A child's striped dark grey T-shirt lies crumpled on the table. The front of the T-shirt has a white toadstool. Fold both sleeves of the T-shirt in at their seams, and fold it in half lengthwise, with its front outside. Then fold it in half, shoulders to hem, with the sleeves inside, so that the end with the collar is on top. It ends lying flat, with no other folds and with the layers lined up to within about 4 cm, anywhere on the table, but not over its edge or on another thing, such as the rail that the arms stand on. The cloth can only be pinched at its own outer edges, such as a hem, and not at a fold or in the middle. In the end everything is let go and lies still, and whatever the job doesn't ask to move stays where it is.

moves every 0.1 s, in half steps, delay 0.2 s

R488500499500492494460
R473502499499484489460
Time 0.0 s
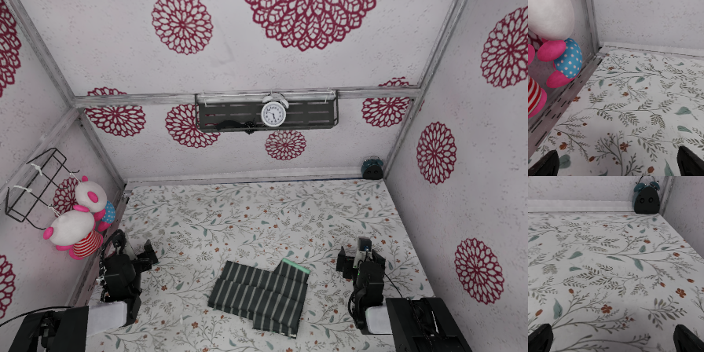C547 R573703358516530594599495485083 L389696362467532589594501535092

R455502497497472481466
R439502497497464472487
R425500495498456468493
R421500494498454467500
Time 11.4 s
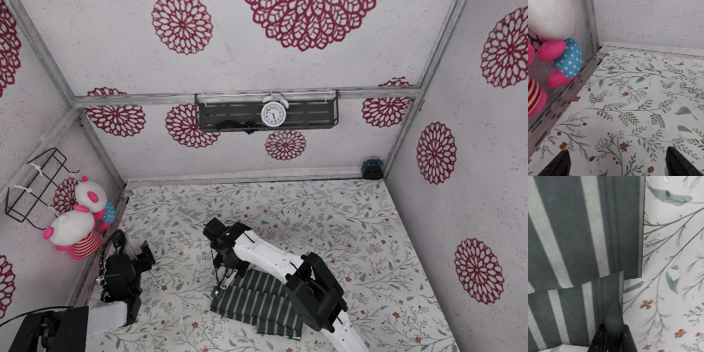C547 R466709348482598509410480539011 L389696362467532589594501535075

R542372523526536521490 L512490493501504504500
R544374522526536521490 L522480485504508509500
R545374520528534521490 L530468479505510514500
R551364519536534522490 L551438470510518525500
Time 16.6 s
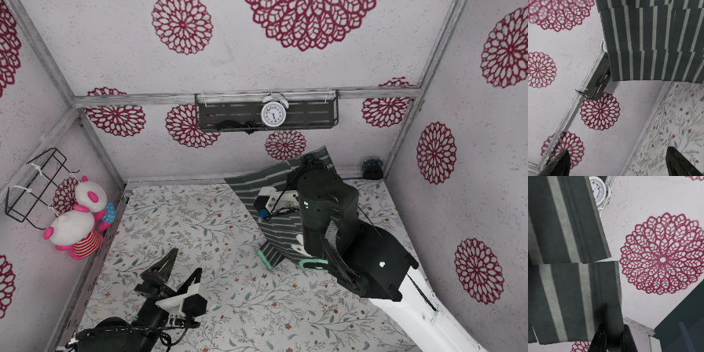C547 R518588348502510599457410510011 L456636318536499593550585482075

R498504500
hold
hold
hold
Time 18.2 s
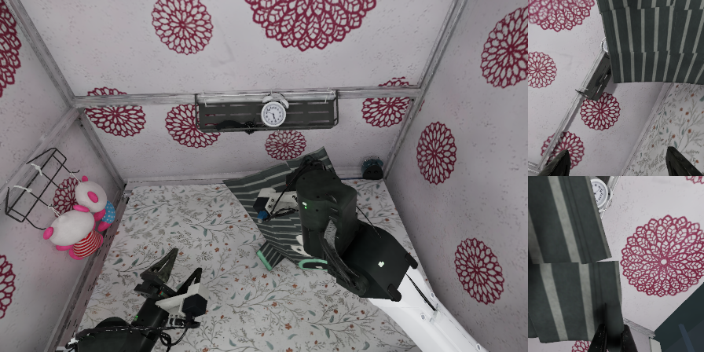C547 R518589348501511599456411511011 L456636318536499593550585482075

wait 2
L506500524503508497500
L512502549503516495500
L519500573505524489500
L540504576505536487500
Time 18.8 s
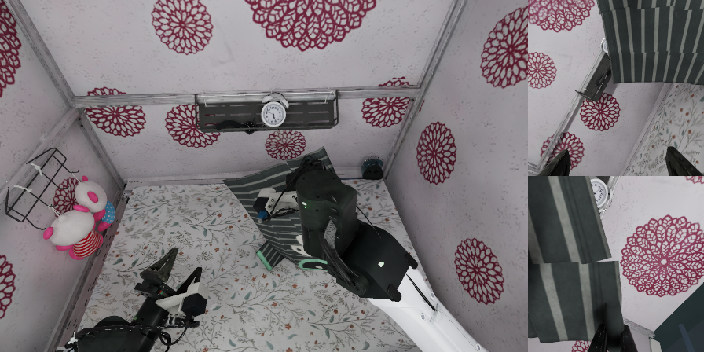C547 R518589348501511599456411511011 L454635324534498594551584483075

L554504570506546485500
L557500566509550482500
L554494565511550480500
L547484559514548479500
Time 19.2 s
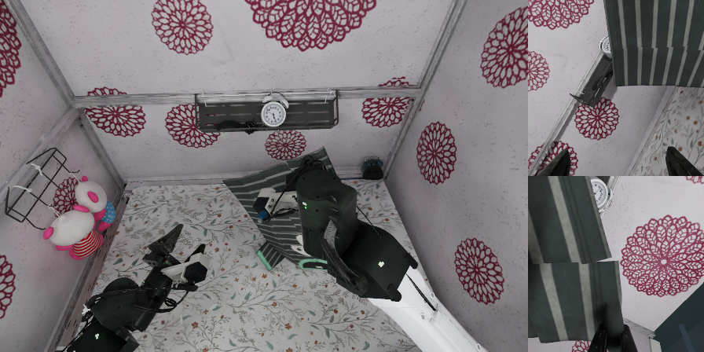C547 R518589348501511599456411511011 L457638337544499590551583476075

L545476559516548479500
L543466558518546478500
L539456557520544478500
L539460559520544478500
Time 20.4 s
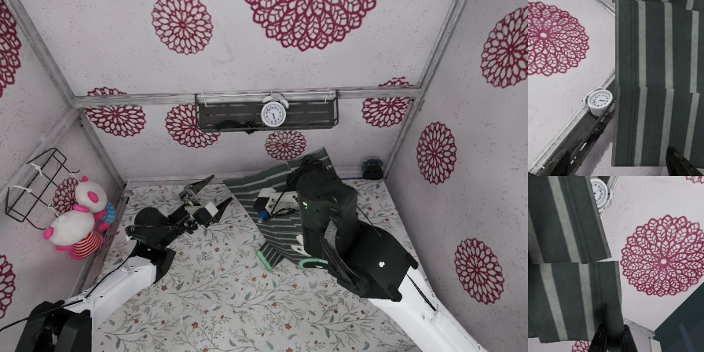C547 R518589348501511599456411511011 L470634369575478562553576463075

L522512518
L516516519494498499500
L513520520492498500500
L515520522492498500500
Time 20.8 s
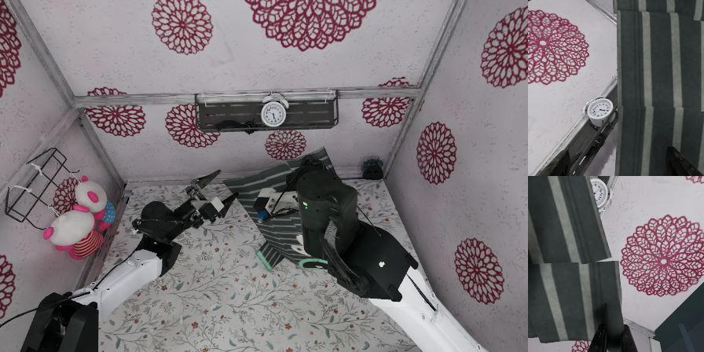C547 R518589348501511599456411511011 L474632370576477560553576463075

L514518524492498500500
L515518522492496500500
L515520522492496500500
L512522519491496502500
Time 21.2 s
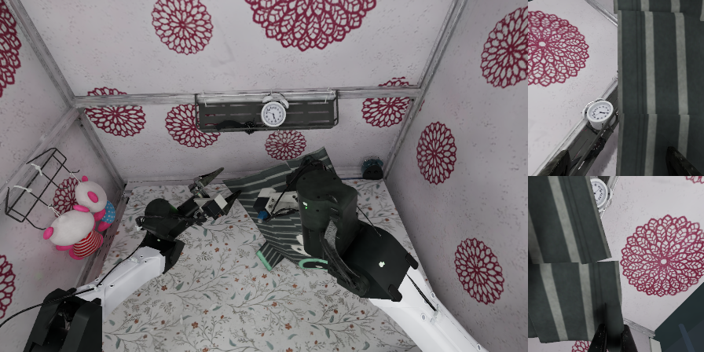C547 R518589348501511599456411511011 L476631372577476560553576463075

L508524518491498502500
L502526515493496502500
L502526515493498502500
L503526513493498502500
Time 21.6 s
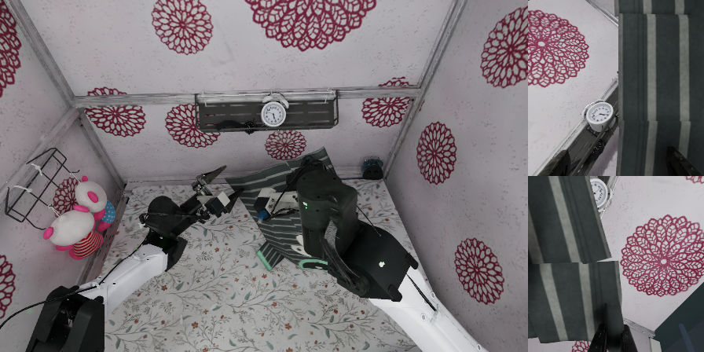C547 R518589348501511599456411511011 L477630373576476560553576462075

L503526513493498502500
L501522511494498500500
L500514506
L500506502
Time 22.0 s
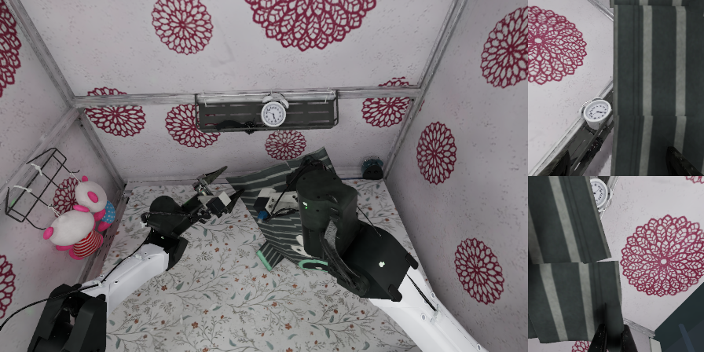C547 R518589348501511599456411511011 L477633374576478561553575461075

hold
hold
hold
hold
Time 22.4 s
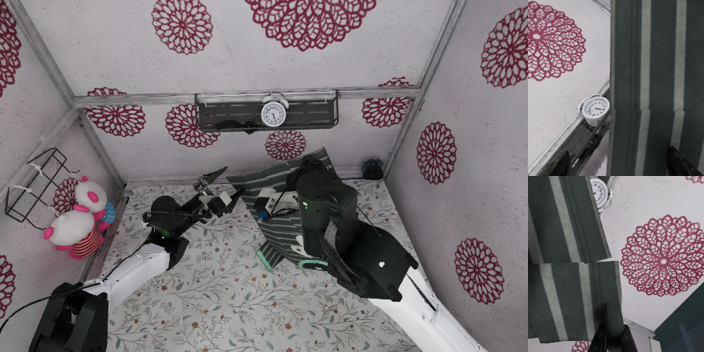C547 R518589348501511599456411511011 L477633374576478561553575461075

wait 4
L500502500500500500460
L500504500500500500460
L500502500500500500460
L500502500500500500464
L500500500500500500473
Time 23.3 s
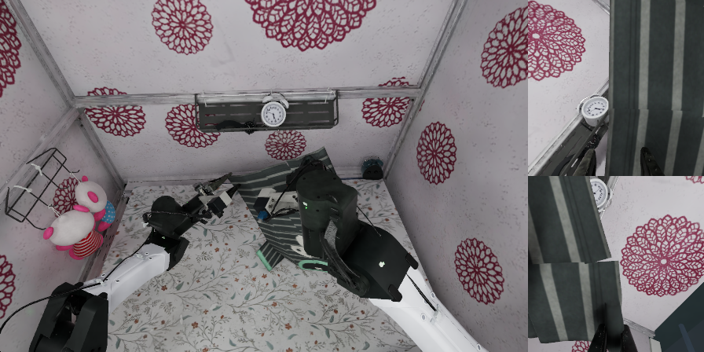C547 R518589348501511599456411511011 L477634374576479562553575461027

L500500500500500500490
L500500500500500500490
L500500500500500500490
hold
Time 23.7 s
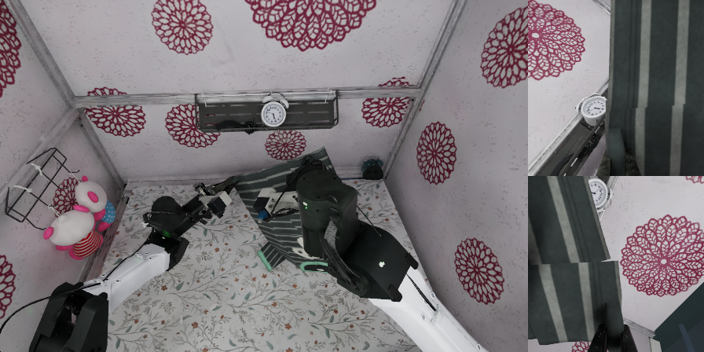C547 R518589348501511599456411511011 L477634374576479562553575461011

hold
hold
hold
hold
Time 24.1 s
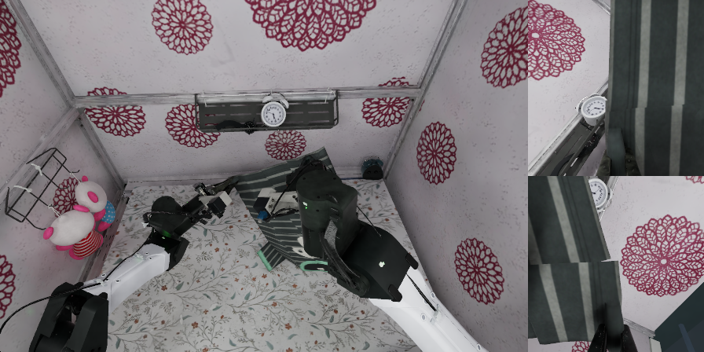C547 R518589348501511599456411511011 L477634374576479562553575461011

hold
R498504522501504502490 L491486512502494509490
R499506543501510504490 L481472526504488516490
R496512571500516508490 L471454542508482525490
R489518592500520508490 L462434550512478532490
R487514583501518511490 L459442549511476530490
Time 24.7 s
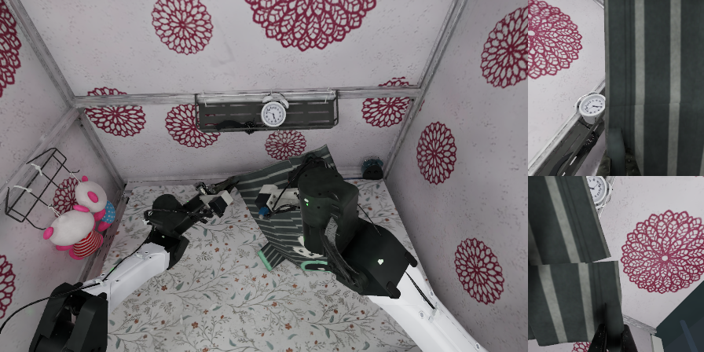C547 R519589352505511599458410512011 L477632376576482563550578462011

R492508580503518511490 L456452551508476533490
R498500580505520514490 L458460551505476536490
R502494573505518514490 L461464548506478534490
R501504579505520514490 L460466552506474534490
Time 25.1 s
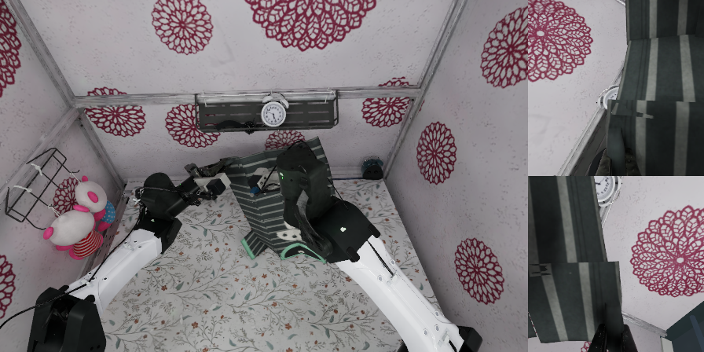C547 R517592366514512598462409516011 L472622384571487570543586473011

R496512581505518514490 L461474554505474536490
R497512569503516513490 L467482549502476532490
R493516575510506519490 L465480549504476524490
R490518578516496527490 L462480550508476517490
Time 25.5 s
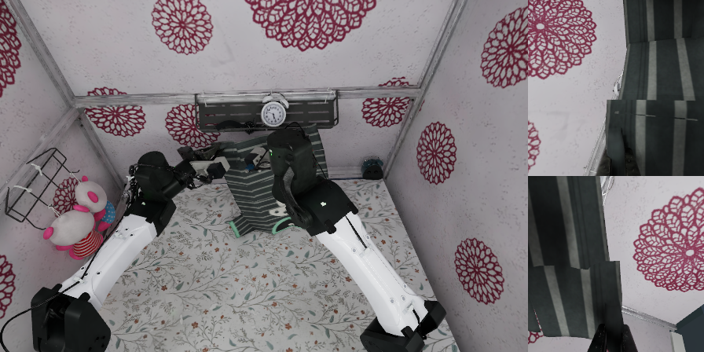C547 R517593379522510597470406517011 L468616392564493577532593481011

R491514566516492525490 L468478544508480510490
R478516579522486528490 L467474547510478509490
R465520588525480533490 L467468547515478506490
R464520576520482526490 L472464536515482506490
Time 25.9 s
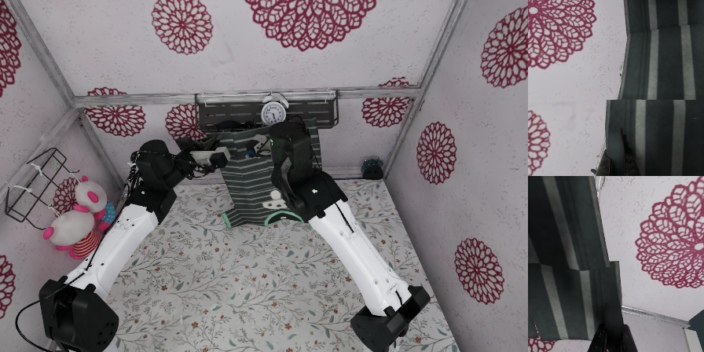C547 R519594387522506597481402510011 L465615399557496582528595485011

R465524582522480528490 L469462540516480504490
R464522586525478533490 L466454543519478505490
R470514569522482528490 L471454534518482503490
R473518567520484526490 L469458531516482502490
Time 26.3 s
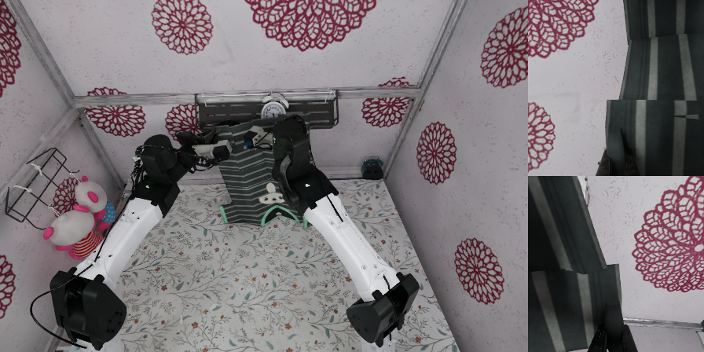C547 R516597398515497599494400498011 L463613406550493586527596492011

R471518565518482525490 L470458529516482502490
R471514565520482526490 L471452532518480503490
R477516564518484525490 L472454530518482503490
R480508555519486523490 L473460524516484502490
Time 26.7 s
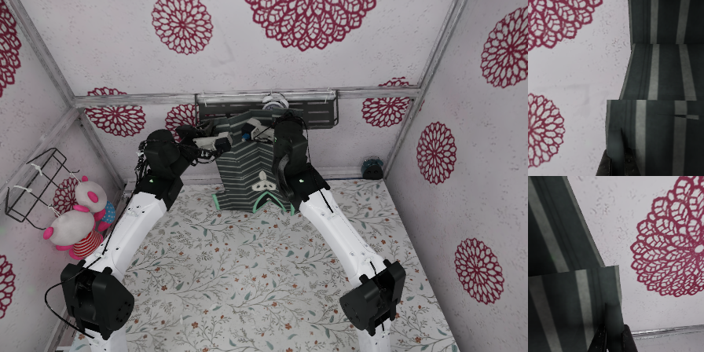C547 R514600407510490599507401490011 L461611412543489589527596499011

R483496535516488519490 L478464515514488503490
R485488525514488516490 L479466511512490503490
R488486522513490514490 L479462509512490501490
R491492527513492514490 L480464507512492501490
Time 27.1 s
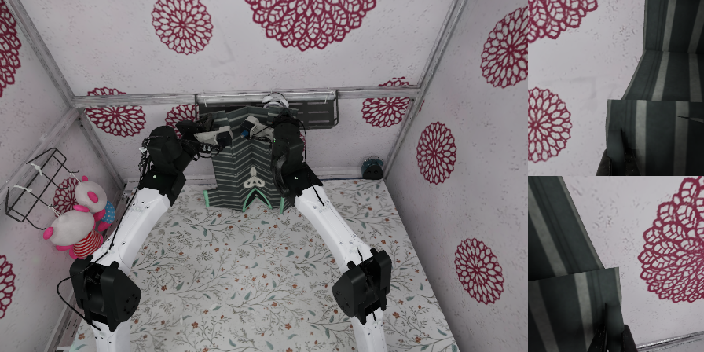C547 R512603413507486599515402485011 L460610415539487591526597503011

R490502531510492511490 L479468509512492501490
R491512529506494508490 L482472508510492502490
R491512529504492507490 L482468508510492502490
R491510527506492508490 L482464508512492501490
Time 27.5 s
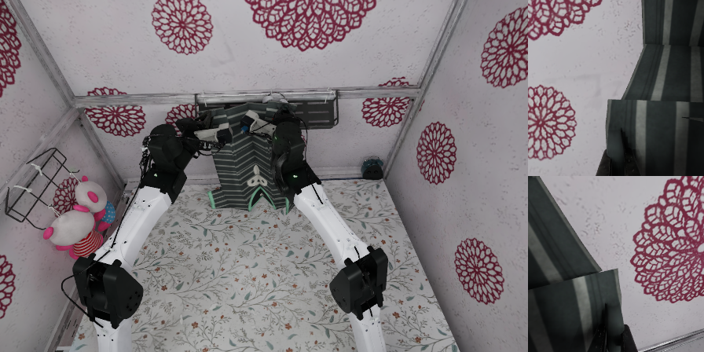C547 R511602416505481598521404480011 L459609417536485592525597506011

R492504523506494508490 L483466504510494501490
R493506519505494505490 L483472502508496502490
R492506515503496505490 L485476500508496502490
R495506513 L486476498506496501490
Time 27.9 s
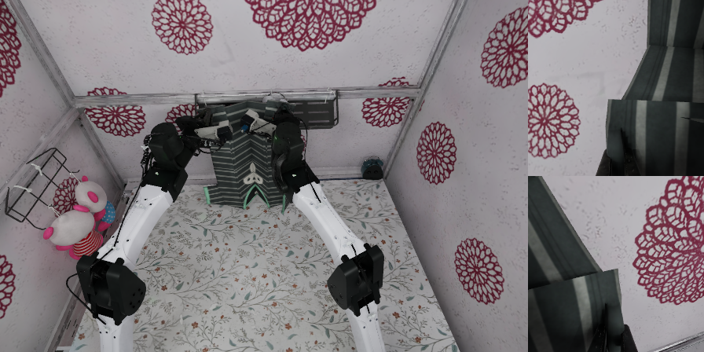C547 R511602417505479598523405479011 L458608418535483592525596508011

R495506513 L484476498506496501490
R495508513 L486476498506496501490
R495510513 L486480498506498501490
R498510510 L490488499
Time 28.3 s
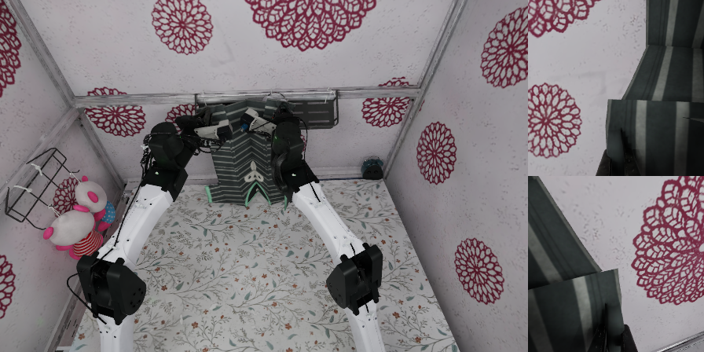C547 R511602418504478597525406477011 L457606418534481592525596510011

R499506504 L496498501
hold
L504500499
L504500499
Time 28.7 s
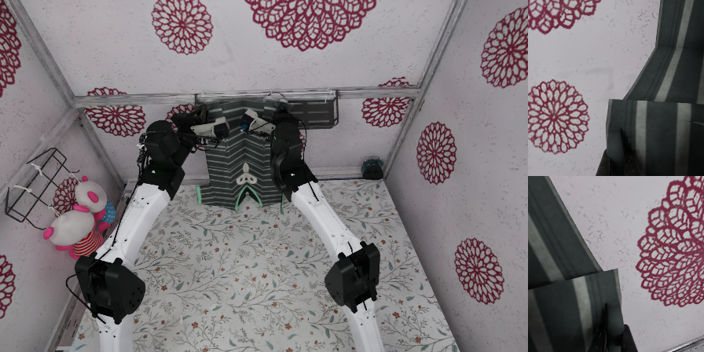C547 R510603419503478598525406478011 L456605418533481592524596511011

L504500499
L504500499
L504500499
L504498499
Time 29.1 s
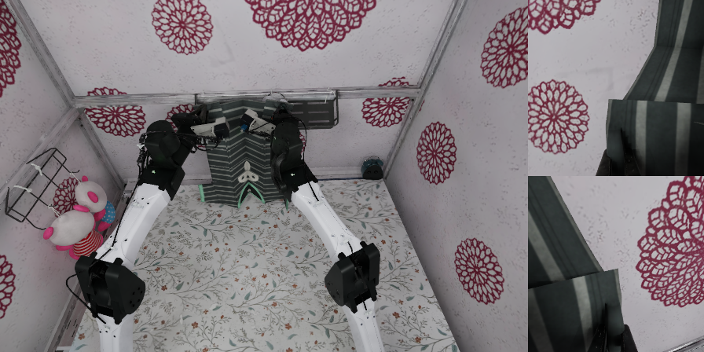C547 R510603419503478598525406478011 L456605418533481592524596511011

hold
hold
hold
hold
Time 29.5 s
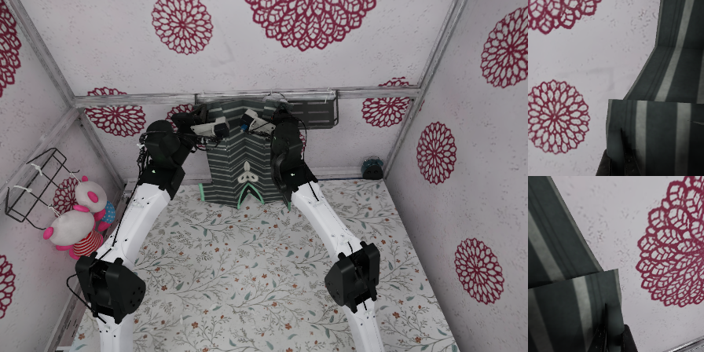C547 R510603419503478598525406478011 L456605418533480592524596512011

R500496498
R501494496
R501494496
R501494496
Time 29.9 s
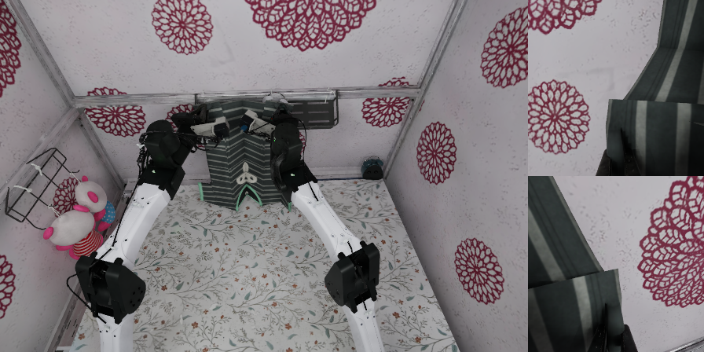C547 R510604419503479598525406479011 L456605418533480592524596512011

R501494496
R501494496
R501494496
R500494498
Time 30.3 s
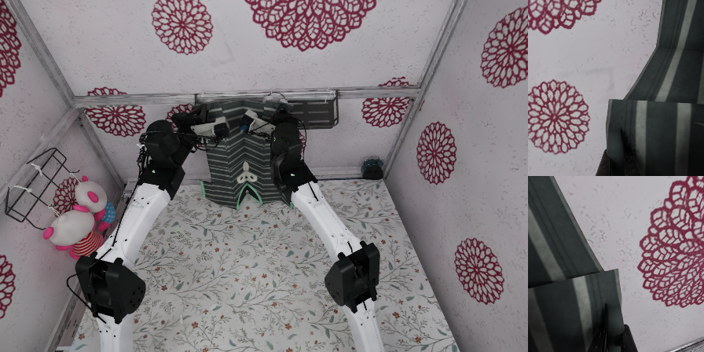C547 R510604419503479598525406479011 L456605418533481592524596512011

R500494498
R500494498
R500494498
R500494498
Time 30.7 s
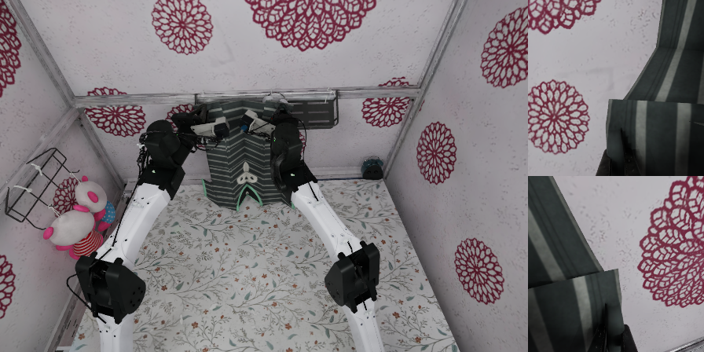C547 R510604419503479598525406479011 L456605418533481592524596512011

R500494498
R500494498
R500494498
R500494498
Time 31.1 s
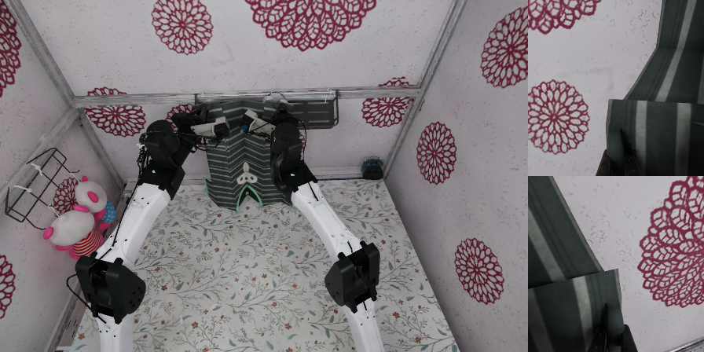C547 R510604419503479598525406479011 L456605418533481592524596512011

R500496498
hold
hold
hold
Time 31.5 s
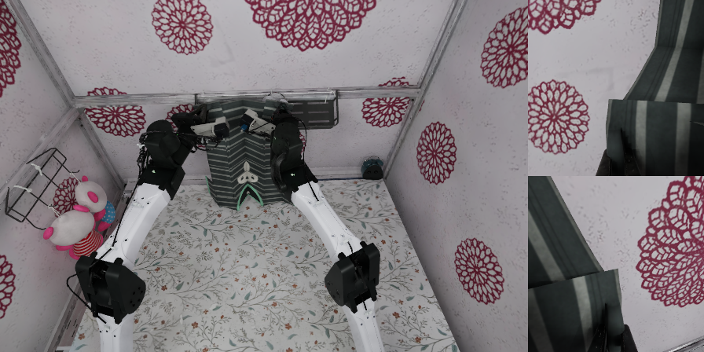C547 R510603419503478598525406478011 L456605418533481592524596512011

hold
hold
hold
hold
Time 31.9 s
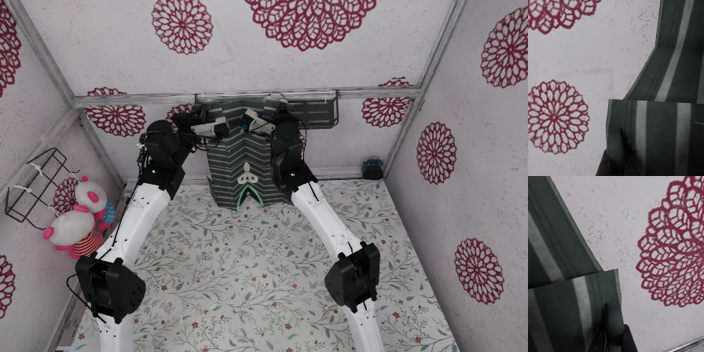C547 R510603419503478598525406478011 L456605418533481592524596512011

hold
hold
hold
hold
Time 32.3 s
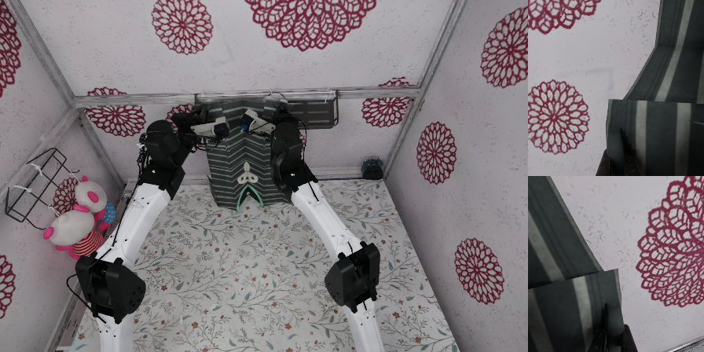C547 R510603419503478598525406478011 L456605418533481592524596512011

hold
hold
hold
hold
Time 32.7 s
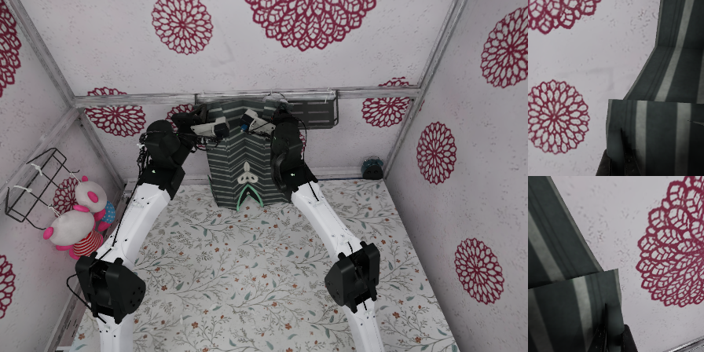C547 R510603419503478598525406478011 L456605418533481592524596512011

hold
hold
hold
hold
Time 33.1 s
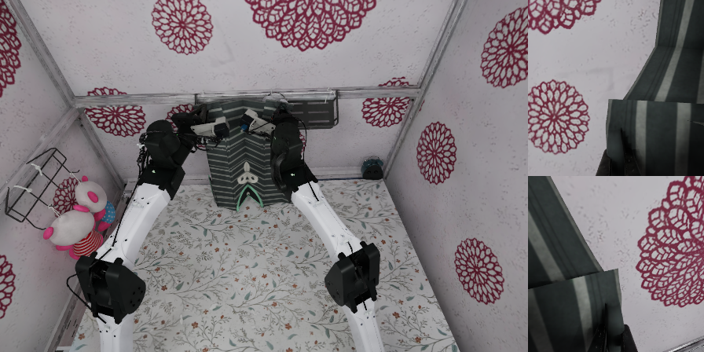C547 R510603419503478598525406478011 L456605418533481592524596512011

hold
hold
hold
hold
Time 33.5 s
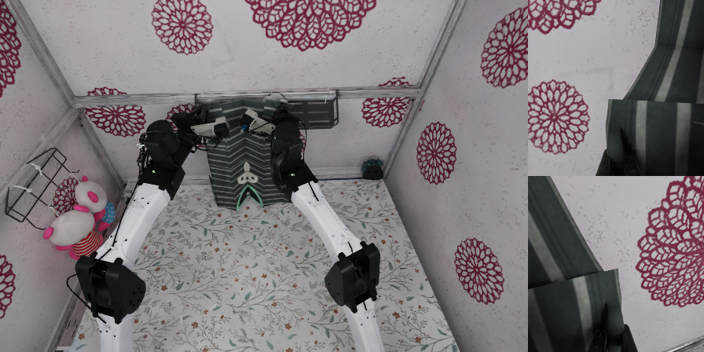C547 R510603419503478598525406478011 L456605418533481592524596512011

hold
hold
hold
hold
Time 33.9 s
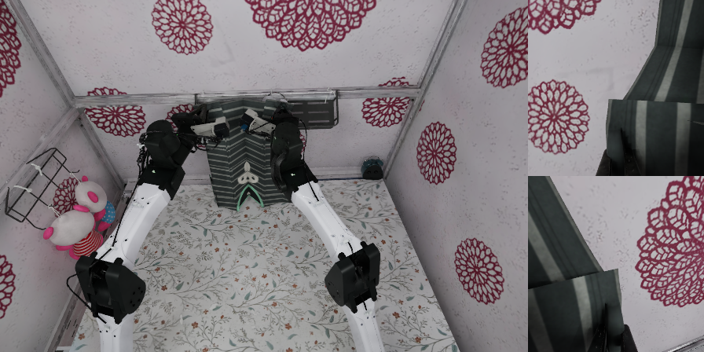C547 R510603419503478598525406478011 L456605418533481592524596512011

hold
hold
hold
hold
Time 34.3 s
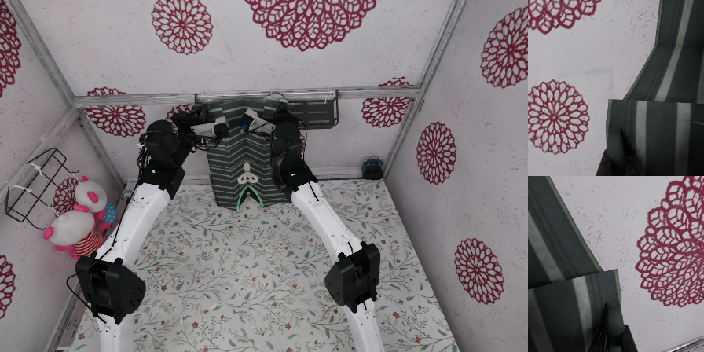C547 R510603419503478598525406478011 L456605418533481592524596512011

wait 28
R502512478492498498490 L500514477496500499490
R501526455486496498490 L501528455492502500490
R503532431482494499490 L499538430488502499490
R502518418482492506490 L498508404494504499490
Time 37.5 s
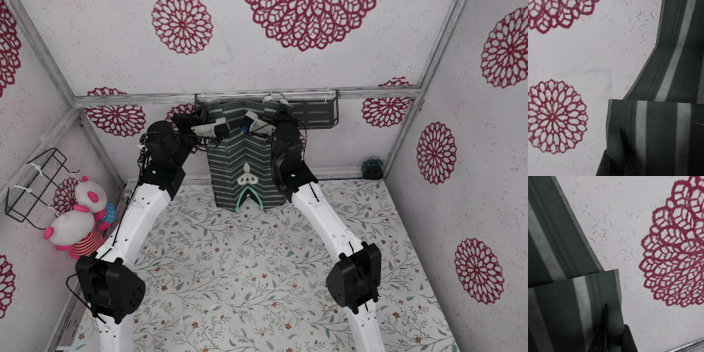C547 R511608418503484599522404484011 L456611418533486593523597506011

R497514415483492508490 L499476390501504494490
R494522418482492508490 L500468388504504493490
R495540424478494507490 L496482394501504494490
R495554429476494506490 L496502402497502495490
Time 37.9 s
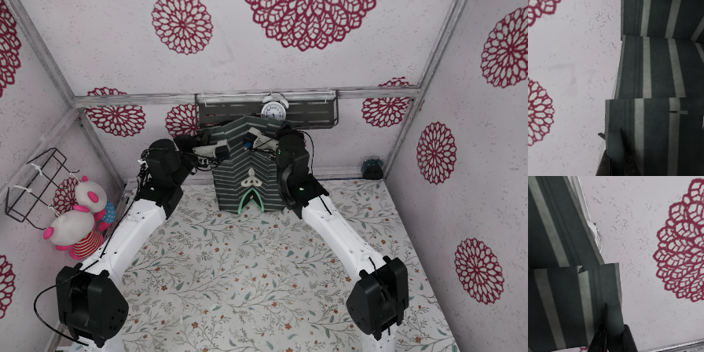C547 R512610404499494600523403494011 L457619406536495593523597496011

R495562431476496504490 L496520410495502497490
R497564431478496505490 L497526413493502496490
R497564431479496503490 L498530411493502496490
R498548452484498504490 L495512431
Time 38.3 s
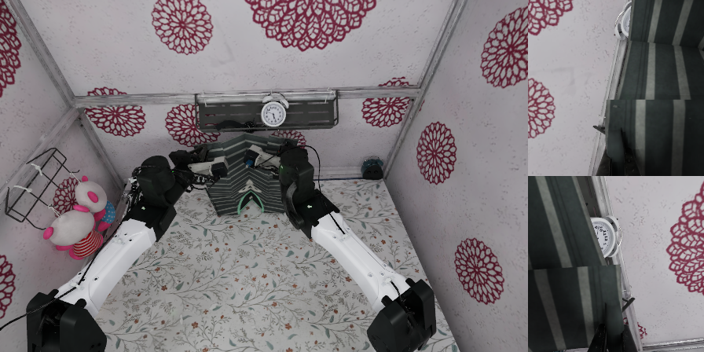C547 R512618391495505600523403506011 L457625392538501592523597490011

R498546452487498503490 L493512430497500495490
R496552450487498503490 L494518428497500497490
R495566437483498502490 L494536418492502498490
R494548449487498503490 L495524431
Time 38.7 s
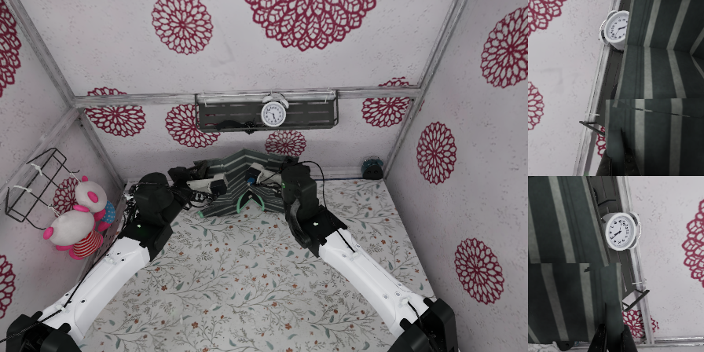C547 R513626380493514599522404515011 L457632381540506592524596483011

R496546450488500505490 L494524433495502497490
R499550446486500505490 L493532430493502496490
R499564438485500502490 L494546418488502497490
R498550452487500503490 L494534433492502498490
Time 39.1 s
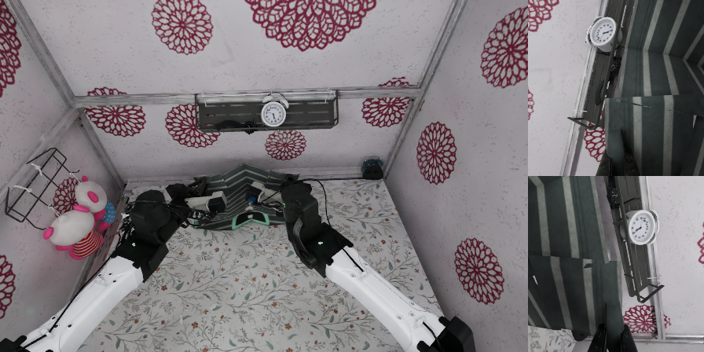C547 R513633371491520598522405522011 L458637371542510590524595478011

R502552453486502497490 L494536434491500504490
R503556449486502490490 L490546433489498512490
R503570439483502485490 L489564423483498516490
R504558452485502486490 L489554437488498515490
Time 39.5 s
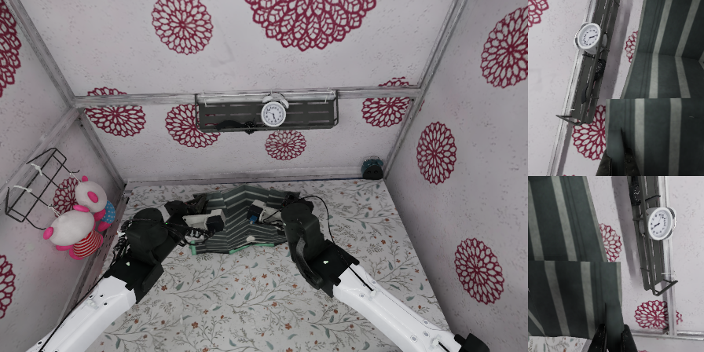C547 R513639363490525596521406527011 L458642362543514589523594474011

R506558454486504484490 L487554439487498517490
R508564451486504484490 L485562436486498521490
R510576438483504479490 L484574426483498525490
R510562451486504484490 L485560438486498521490
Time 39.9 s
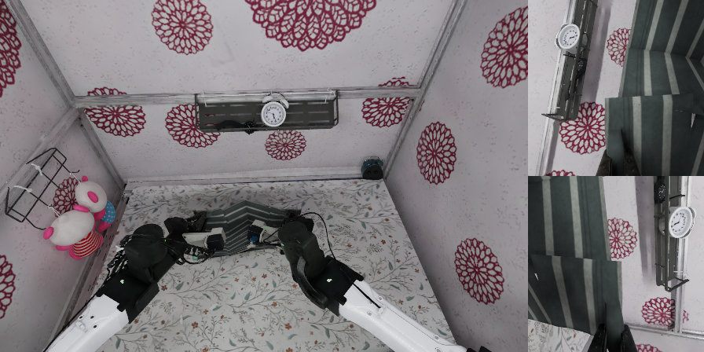C547 R513648352490533594512407534011 L458650351543524587516593466011

R510560453486506482490 L482564440486498521490
R511564449486506482490 L483570438486498521490
R511574439483506477490 L483582428483498525490
R512562452486506482490 L484566440486498521490
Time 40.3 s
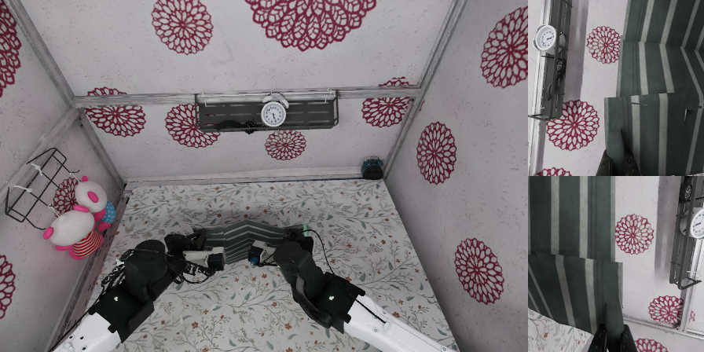C547 R514654345492538592505408539011 L457657344541532585509592461011

R516562453485508486490 L481564444485496517490
R517568451482508489490 L480572441482496512490
R513576439478506490490 L483584430479496509490
R512564452481508493490 L483568444482496506490
